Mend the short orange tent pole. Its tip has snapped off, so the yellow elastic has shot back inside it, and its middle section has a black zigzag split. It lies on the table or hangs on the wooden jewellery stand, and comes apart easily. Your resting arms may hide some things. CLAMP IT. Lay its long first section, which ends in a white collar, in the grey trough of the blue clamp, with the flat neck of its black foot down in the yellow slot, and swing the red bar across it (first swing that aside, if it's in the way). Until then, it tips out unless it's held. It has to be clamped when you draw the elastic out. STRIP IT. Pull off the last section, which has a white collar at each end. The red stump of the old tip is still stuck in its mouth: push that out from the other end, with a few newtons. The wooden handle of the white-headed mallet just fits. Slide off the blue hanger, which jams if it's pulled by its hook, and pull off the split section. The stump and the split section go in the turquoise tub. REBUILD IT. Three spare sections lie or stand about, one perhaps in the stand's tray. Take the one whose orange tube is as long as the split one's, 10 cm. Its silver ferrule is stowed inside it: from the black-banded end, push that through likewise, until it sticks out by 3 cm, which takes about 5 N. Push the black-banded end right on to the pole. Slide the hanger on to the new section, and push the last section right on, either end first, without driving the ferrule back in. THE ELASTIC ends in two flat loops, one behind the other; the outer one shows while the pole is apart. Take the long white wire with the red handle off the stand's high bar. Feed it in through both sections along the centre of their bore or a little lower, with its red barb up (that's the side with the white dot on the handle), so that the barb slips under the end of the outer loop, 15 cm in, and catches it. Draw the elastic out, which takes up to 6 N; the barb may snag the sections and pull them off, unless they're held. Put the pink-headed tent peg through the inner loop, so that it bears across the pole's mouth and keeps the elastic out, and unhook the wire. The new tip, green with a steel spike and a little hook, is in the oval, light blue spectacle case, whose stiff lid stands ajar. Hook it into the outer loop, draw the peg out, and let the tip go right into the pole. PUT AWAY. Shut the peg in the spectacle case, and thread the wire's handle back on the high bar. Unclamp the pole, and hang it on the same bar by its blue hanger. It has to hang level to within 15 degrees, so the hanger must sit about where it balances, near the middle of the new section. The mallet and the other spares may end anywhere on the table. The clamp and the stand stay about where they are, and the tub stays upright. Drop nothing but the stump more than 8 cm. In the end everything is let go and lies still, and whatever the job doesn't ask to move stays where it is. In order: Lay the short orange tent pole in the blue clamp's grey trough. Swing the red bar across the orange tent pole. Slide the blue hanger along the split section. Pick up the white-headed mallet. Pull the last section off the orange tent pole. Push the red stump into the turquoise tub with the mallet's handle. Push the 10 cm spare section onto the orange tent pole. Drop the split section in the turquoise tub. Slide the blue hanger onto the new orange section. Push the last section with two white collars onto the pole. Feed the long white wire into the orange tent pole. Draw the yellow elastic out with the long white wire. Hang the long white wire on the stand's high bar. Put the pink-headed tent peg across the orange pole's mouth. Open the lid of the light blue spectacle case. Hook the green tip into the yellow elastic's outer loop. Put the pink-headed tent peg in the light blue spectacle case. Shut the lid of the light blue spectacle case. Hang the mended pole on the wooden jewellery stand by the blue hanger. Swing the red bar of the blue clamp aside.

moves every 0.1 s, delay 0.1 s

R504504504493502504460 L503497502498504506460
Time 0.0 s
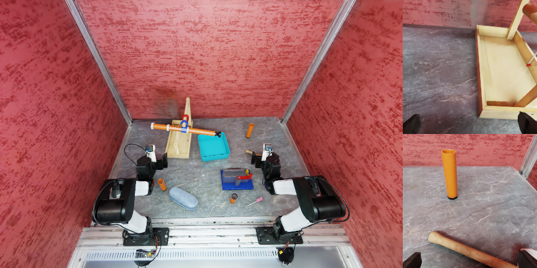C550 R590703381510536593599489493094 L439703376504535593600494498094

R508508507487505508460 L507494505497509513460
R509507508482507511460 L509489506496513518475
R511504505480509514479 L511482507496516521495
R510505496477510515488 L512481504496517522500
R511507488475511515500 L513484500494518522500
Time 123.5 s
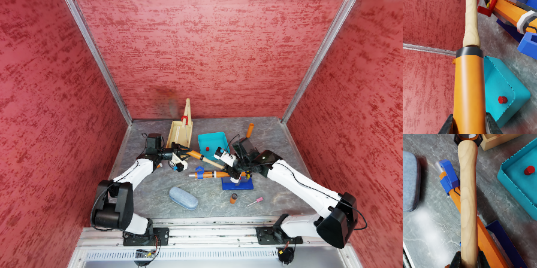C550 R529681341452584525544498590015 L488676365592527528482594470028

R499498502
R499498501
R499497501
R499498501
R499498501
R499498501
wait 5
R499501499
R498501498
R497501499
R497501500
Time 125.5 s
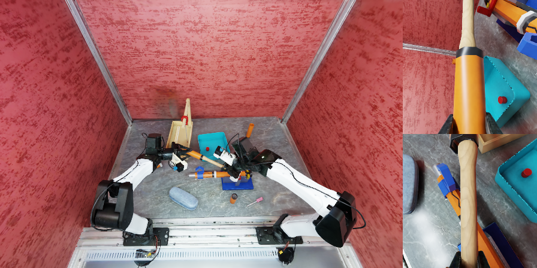C550 R529680343452584527545497589015 L488676365592527528482594470028

R494500500
R494500501
R493500501
R492500502
R491500503
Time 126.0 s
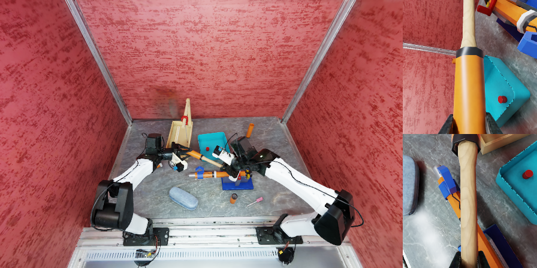C550 R527680343452584526544497590015 L487676366592527529482594470028

R493500502
R495500501
R497500499
R497500499
R497500499
R498500499
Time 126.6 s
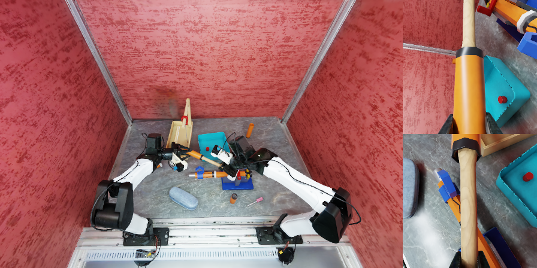C550 R526680344452584526544497590015 L487676365592527528482594470028

R498500500
hold
hold
hold
hold
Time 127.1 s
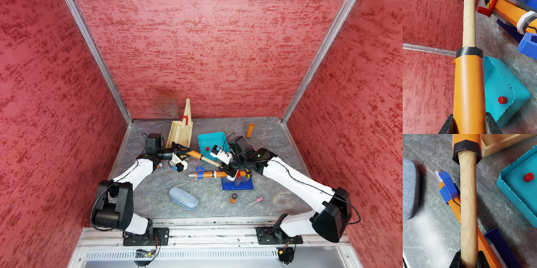C550 R525680344452584526544497590015 L488676365592526528482594470028

R489494507502500504490 L504499494498503499490
R478487514505499507490 L508499488497506498490
R475486517505499507490 L508499489497506498490
R473486517506499507490 L509498489498507498490
R473486517506499507490 L510498489498507498490
R474485518507499507490 L510497489499507498490
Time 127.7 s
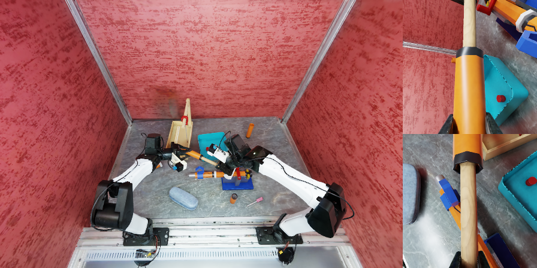C550 R521681346452584525544499590015 L487677365592527529482593468028

R473485519507499507490 L510496489499507497490
R473485519507499507490 L510496490499507497490
R472484519507499508490 L510496490499507497490
R472484519507499508490 L510496490499507497490
R473484518507499508490 L510496490499507497490
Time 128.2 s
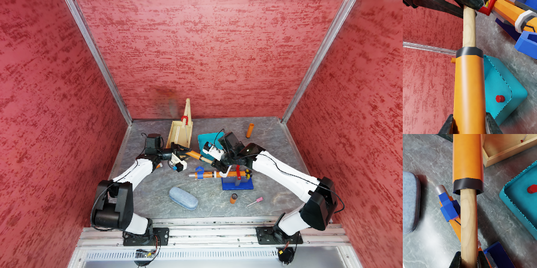C550 R516680348452585524544499590015 L487677365592527529482593468028

R474484518507499508490 L510496490499507497490
R476484517507500508490 L510496490499507497490
R476484516507500508490 L510496490499507497490
R477484516507500507490 L510496490499507497490
R477484516508499507490 L510496490499507497490
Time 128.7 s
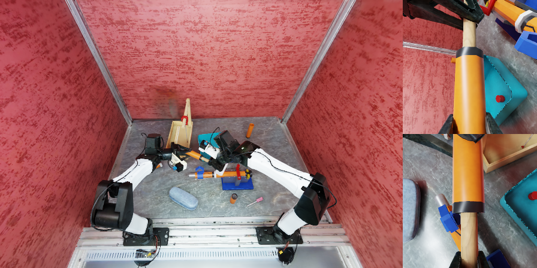C550 R512680351452585524544499590015 L487677365592527529482593468028

R479484515507499508490 L510496490499507497490
R482484513507499508490 L510496490499507497490
R483484512507499508490 L510496490499507497490
R484484512507499508490 L509496490499507498490
R484484512507499508490 L510496490499507498490
R484484512507499508490 L509496490499507497490
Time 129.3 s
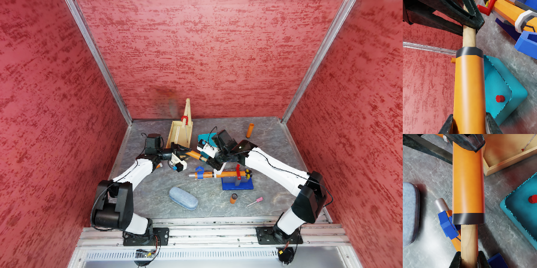C550 R510680351453585524544499590015 L487677365592527529482593468028

R484484513507499508490 L510496490499506497490
R484484513507499508490 L510496490499506497490
R484484512507499508490 L509496490499506497490
R484484512507499508490 L509496490499506497490
R484484512507499508490 L509497490499506497490
R484484512507499508490 L510496490499507497490
R484484512507499508490 L509497490499506497490
R496490506505500505490 L505497495500504499490
R509497499503501502490 L501497501501501500490
R513499497502501501490 L499498503501500500490
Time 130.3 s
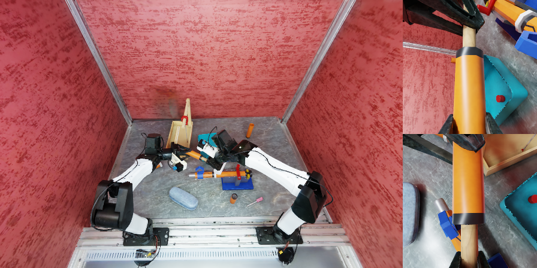C550 R510681351452584525544499590015 L487677365592527529482593468028

R516500495502501502490 L499497502
R517500494502499502490 L499498504
R519499494501499500490 L498498505
R520498493500498498490 L498499506
R521497492499499497490 L498499506502498501490
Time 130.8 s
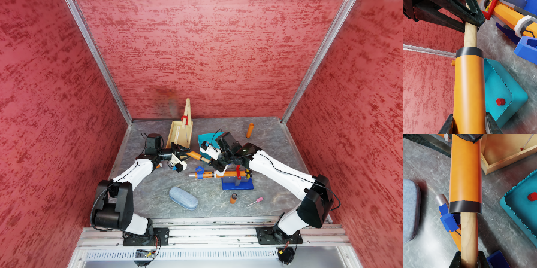C550 R513681350450583525544498590015 L487676364593526526483593468028

R523497490498500496490 L498499506502498501490
R524498489499502497490 L498499506502498502490
R524500488500502498490 L498500506501498502490
R524502488 L498500505
R523504489500501499490 L498502505
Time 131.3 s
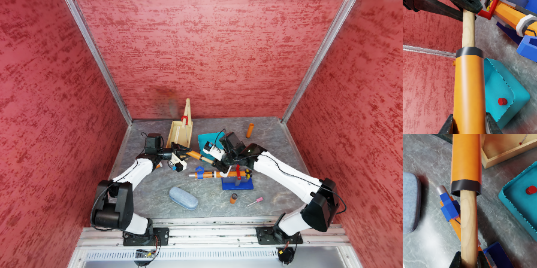C550 R519679347452584526544498590015 L487675365593526527482594469028

R527505487 L498502503
R532505483 L499502502
R535503481
R536502480
R541500492499498497490
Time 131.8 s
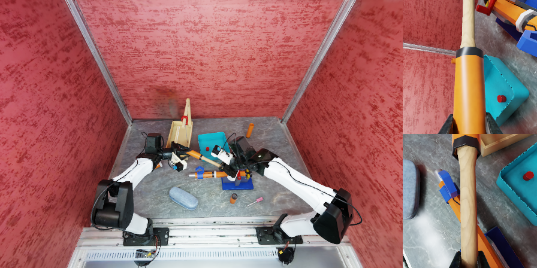C550 R528680343452583527546498589015 L487676366592528528482593469028

R544499502499497495490
R539502504497496494490
R537502504496494495490
R536502505496492495490
R536505506495492495490
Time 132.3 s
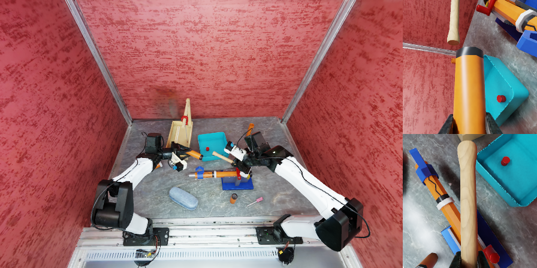C550 R544678349457585530549494587015 L487676366592528528481593469028

R536512506495492496490 L489505501497496500490
R533518505494491497490 L479510503493493501490
R531521504494492498490 L472515503490490502490
R529523505495492499490 L468519500488489502490
R528524504496492501490 L469521497487489502490
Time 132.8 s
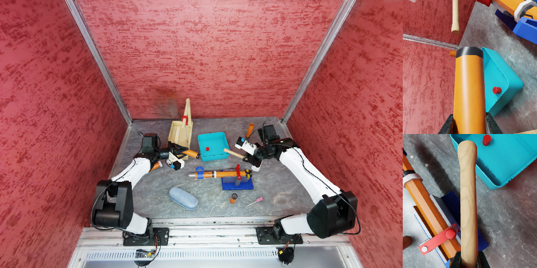C550 R559683357461588526547494588015 L480678368589530534483591462028

R528525504497492502490 L470521494487489502490
R527530504497493502490 L470520493487489502490
R524534504497493503490 L470518491487489502490
R522536503496493503490 L471516490487490501490
R520538504497493504490 L472516487487490501490
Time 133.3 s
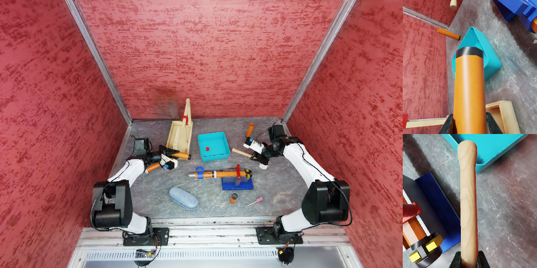C550 R572693364462589525546495589015 L467686368583538541489583446028

R519539503498494504490 L473516485487490501490
R518540502498494505490 L473516484486490501490
R517540500498495505490 L474516482486490500490
R517541499499495505490 L474516481486489499490
R515540497499495506490 L476515480486490499490
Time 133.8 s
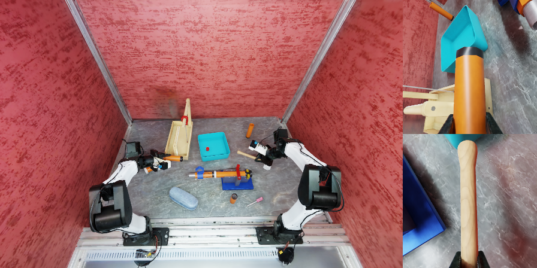C550 R582708370460589524545496589015 L456691364576545546497574432028

R510540494499496506490 L474516477485489498490
R505539493499496505490 L473517474483488498490
R498528490499496505490 L481513477486491498490
R495521490499496505490 L485512475486491497490
R494516489498497505490 L488511476487492497490
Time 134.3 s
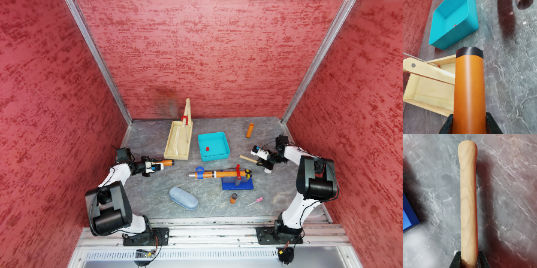C550 R587720371459588524543495590015 L446696359570552549509562422028

R494516487497498505490 L486511475487491497490
R495515485496498505490 L491508480490494497490
R494512484495498505490 L495507481491495497490
R494508484495498505490 L497506481492496497490
R494507483495498505490 L497506481492495497490
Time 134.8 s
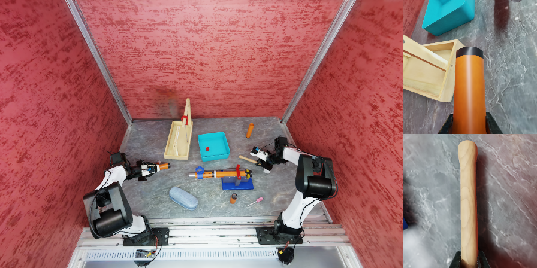C550 R587722373459588526543493590015 L441699353566556550518553417028

R494507483495498505490 L497505483493496497490
R494507483495498505490 L498504484493496497490
R495506485495498504490 L498504484493496497490
R496504489496499503490 L498505484493496497490
R497502492497499502490 L500504485494497497490
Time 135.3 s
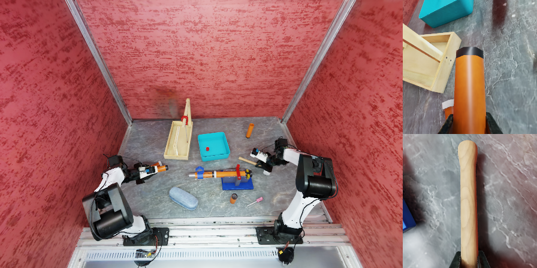C550 R586723370456587523541496591015 L438700350564558550523548415028

R498502494 L502503487495498497490
R499502495 L503502489497499497490
R499502496498500500530 L504501490497500498490
R500502497498501500530 L504501491498500498490
R500502498499501500524 L504500491498500498490
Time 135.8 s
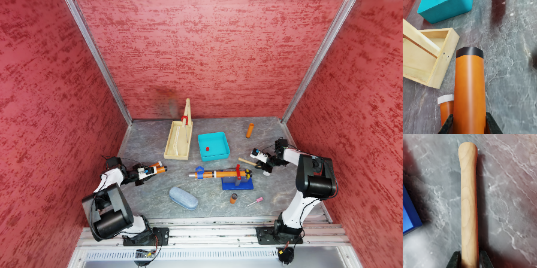C550 R585724368455586521541499591042 L437701349564559550525545414028

L504500493
R501500503 L502500495
R501499504 L501500498
R501499504
R501499503
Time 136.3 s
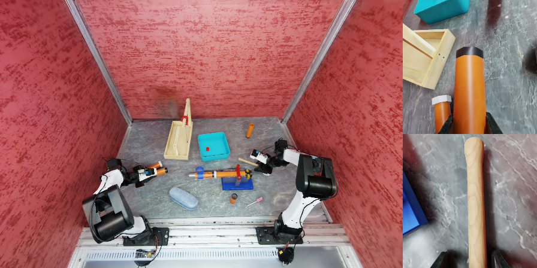C550 R585724367454587521541500591043 L438701347564559549525544414028

R501499503
R501499502
hold
hold
hold
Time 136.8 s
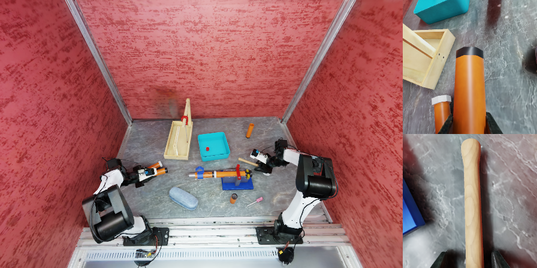C550 R585724368455586522542499591043 L438701347564559549525544414028

R504485499
R507471497
R505457496500498498507
R501446497502496496507
R482443494504492490500
R466447488503489485500
R453449481504488482500
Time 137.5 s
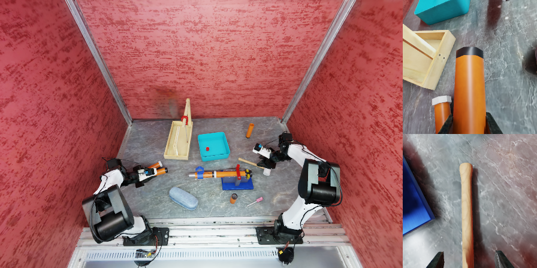C550 R582707368459588523536493593049 L438701347565558549526544414028

R454449479505490480500
R463448477508493481500
R468447476510495481500
R472449473513497483500
R473451472514498485500
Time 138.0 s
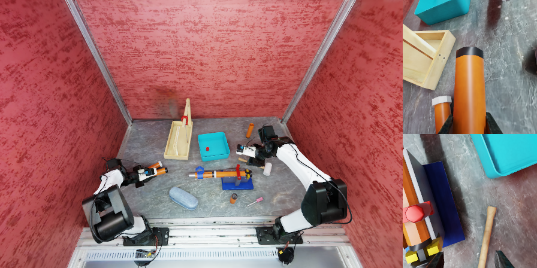C550 R561688359473592527516477596049 L438701347565558549526544414028

R474462477515499487500
R473471484515499489500
R485483493512502492500
R483493499512502493500
R478499503514502495500
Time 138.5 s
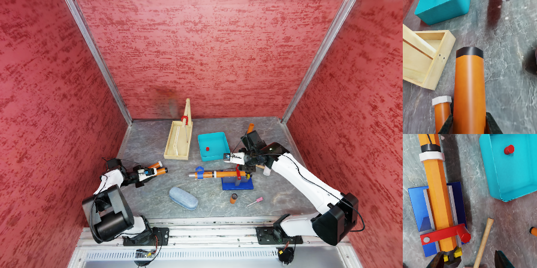C550 R550680351482591537505463593049 L438701347565558549526544414028

R474501503514501496500
R469505502514500497500
R468507506514501499500
R464513505514501499500
R475508507512502500500
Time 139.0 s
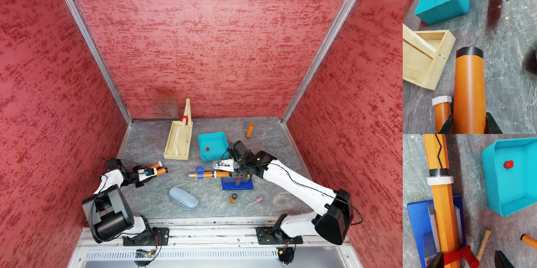C550 R536686347484588545497454589049 L438701347565558549526544414028

R475505504513502501500
R472503501514501503500
R467507497514500503500
R473506498512501503500
R478502501511502503500
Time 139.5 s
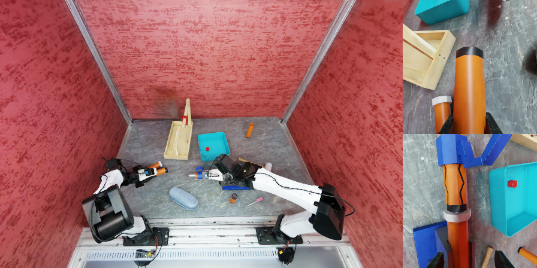C550 R526693343482584552492446584049 L438701347565558549526544414028

R482498501511503504500
R482498499511502504500
R484499498509501504500
R487498501508502504500
R489496503508502504500
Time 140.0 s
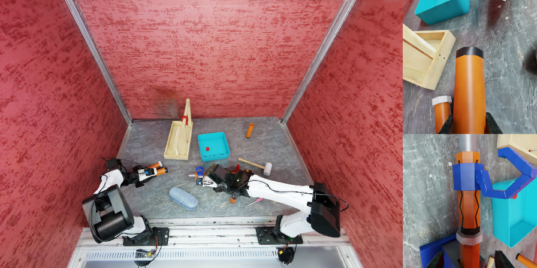C550 R520695340480580557493441580049 L438701347565558549526544414028

R490496502508502503500
R490497501507502503500
R491498501507502502500
R491498501506502503500
R494496503506502502500
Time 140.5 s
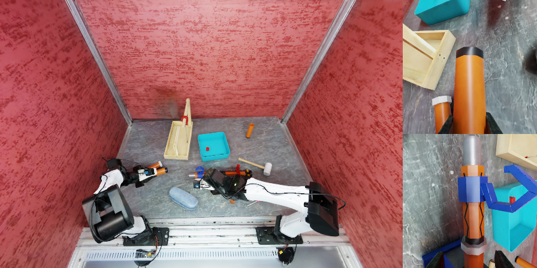C550 R517697338479577560493438578049 L438701347565558549526544414028

R496494504505502502500
R497493505505502502500
R497494505505502502500
R497494505505502502500
R497494505504502502500
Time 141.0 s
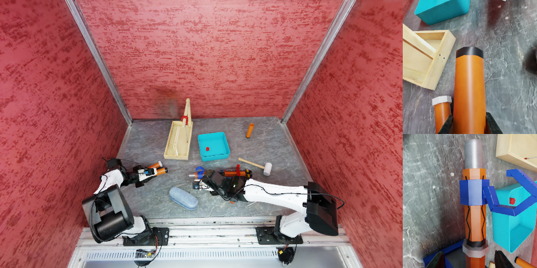C550 R516697338479576561494437577049 L438701347565558549526544414028

R498495504503501502500
R499497503
R500498501
hold
hold
